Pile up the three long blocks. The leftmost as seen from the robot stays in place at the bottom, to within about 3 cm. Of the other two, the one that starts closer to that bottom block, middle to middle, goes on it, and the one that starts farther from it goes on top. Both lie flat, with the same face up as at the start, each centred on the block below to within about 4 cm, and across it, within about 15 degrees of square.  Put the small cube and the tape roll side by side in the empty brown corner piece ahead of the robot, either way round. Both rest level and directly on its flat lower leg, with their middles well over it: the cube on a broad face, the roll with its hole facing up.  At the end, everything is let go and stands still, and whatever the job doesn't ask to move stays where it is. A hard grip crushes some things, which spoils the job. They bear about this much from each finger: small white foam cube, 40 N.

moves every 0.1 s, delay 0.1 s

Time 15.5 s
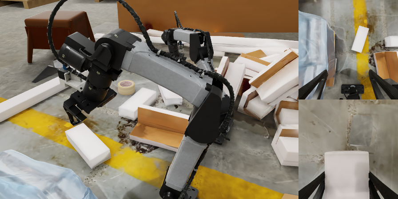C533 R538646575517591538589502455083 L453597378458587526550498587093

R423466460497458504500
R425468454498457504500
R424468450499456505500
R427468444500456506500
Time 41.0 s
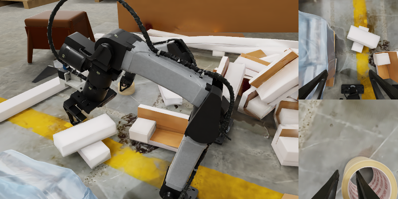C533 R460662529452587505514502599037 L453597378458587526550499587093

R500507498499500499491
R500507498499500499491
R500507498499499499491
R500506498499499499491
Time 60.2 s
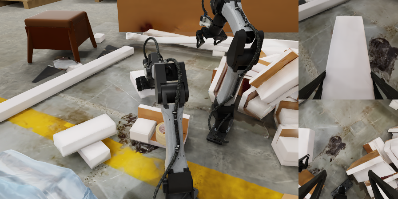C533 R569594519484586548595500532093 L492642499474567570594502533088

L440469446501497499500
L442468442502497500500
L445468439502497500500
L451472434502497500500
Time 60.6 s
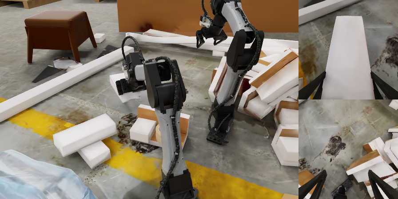C533 R569594519484586548595500532093 L471636480468568566591501542088

L456476432502497500500
L463480428502497500500
L467482426502496500500
L474485423502496501500
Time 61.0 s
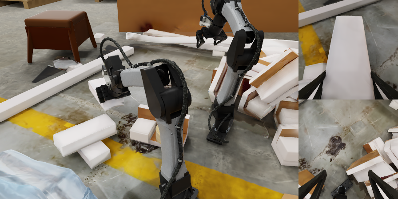C533 R569594519484586548595500532093 L454631456462568562586501551088

L478487421503496501500
L487492420503496501500
L492496421503496501500
L500502434503497501500
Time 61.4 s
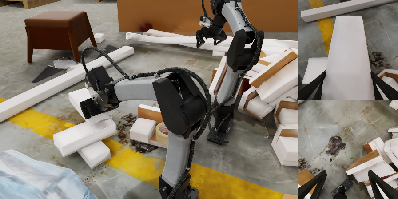C533 R569594519484586548595500532093 L445629427454567558579501562088

L504505446503499501500
L506512471503502501500
L505516488503504502500
L503510502504505503500
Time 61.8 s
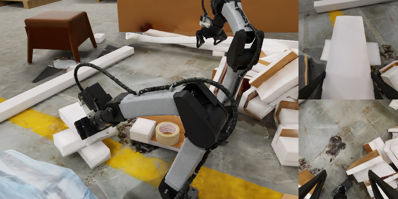C533 R569594519484586548595500532093 L445634409451568554574500567088

L500501505504505504500
L498496505504504503500
L499497505503504502500
L499500504503503502500
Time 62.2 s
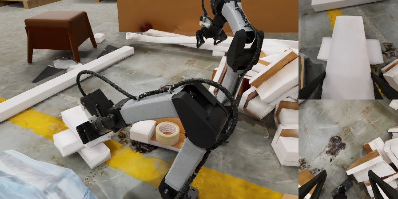C533 R569594519484586548595500532093 L446637409451567555575501566088

L500501503503503501500
L500501503502503501514
L500499503502503501506
L500499503502503500500
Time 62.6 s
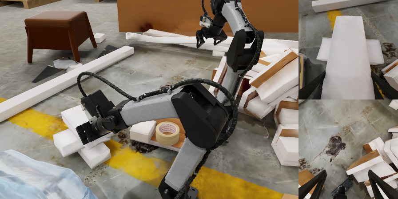C533 R569594519484586548595500532093 L445638409450566556575501566091

L500500502502503500500
L501500502502503500500
hold
L501494501
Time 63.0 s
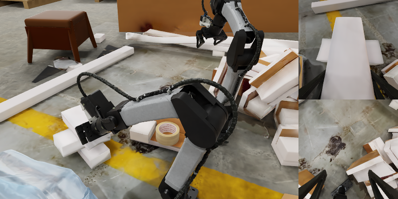C533 R569594519484586548595500532093 L445637409451565557576500565092

L500488501
L500478501
L499468501
L499471500
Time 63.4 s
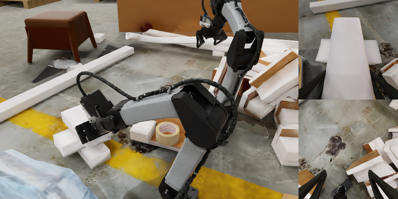C533 R569594519484586548595500532093 L445636410452566558577500564092

L501480499
L504490497
L503492497
L501490498
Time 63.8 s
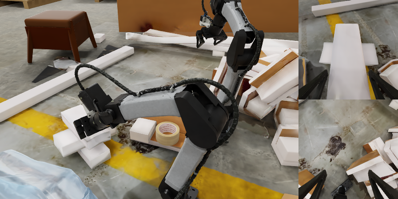C533 R569594519484586548595500532093 L445632410452566558577499564092

L501490499
L500489499
L499491500
L499496500
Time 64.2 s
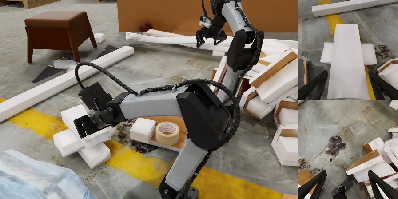C533 R569594519484586548595500532093 L445630410452565559577500564092

hold
hold
hold
L501492497
L502482495
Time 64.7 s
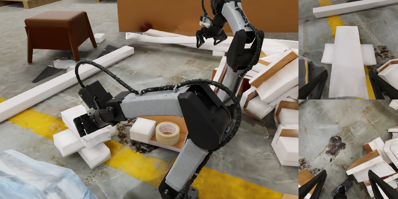C533 R569594519484586548595500532093 L445629410452565559577500564092

L506466492
L510455489
L513462489
L514475489
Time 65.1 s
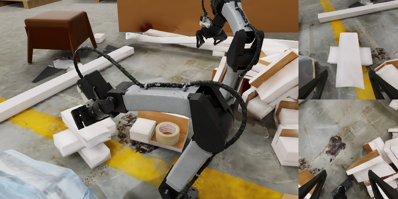C533 R569594519484586548595500532093 L446617407449563559576501565092

L512495493497501495500
L508506496497501495500
L505507499498501496500
L503505500
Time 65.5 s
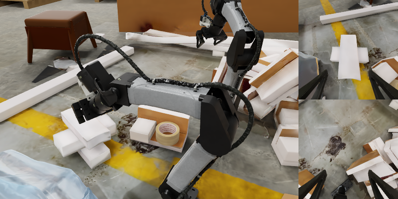C533 R569594519484586548595500532093 L448612405450564559576500565092

L502504501
L501503501
L500502501
L500502501
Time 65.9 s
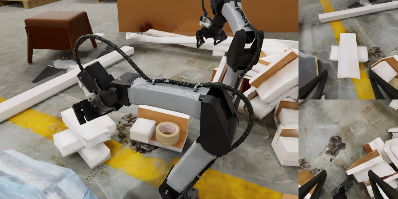C533 R569594519484586548595500532093 L449613405451565558577500564092

hold
hold
hold
hold
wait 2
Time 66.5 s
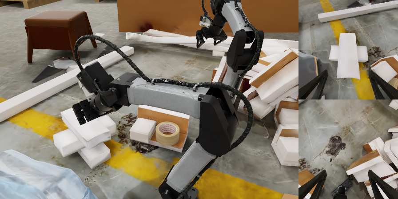C533 R569594519484586548595500532093 L449613405452565559577500564093

hold
hold
hold
hold
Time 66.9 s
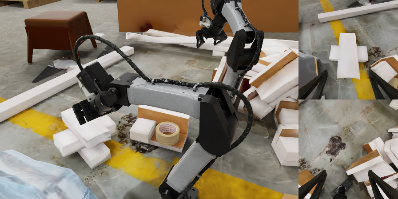C533 R569594519484586548595500532093 L449613405452565558577500564093

hold
hold
hold
hold
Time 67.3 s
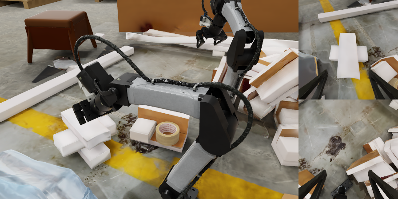C533 R569594519484586548595500532093 L449613405452565558577500564093

hold
hold
hold
hold
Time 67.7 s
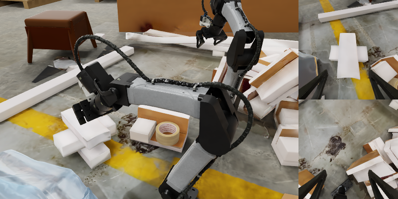C533 R569594519484586548595500532093 L449613405452565558577500564093

done
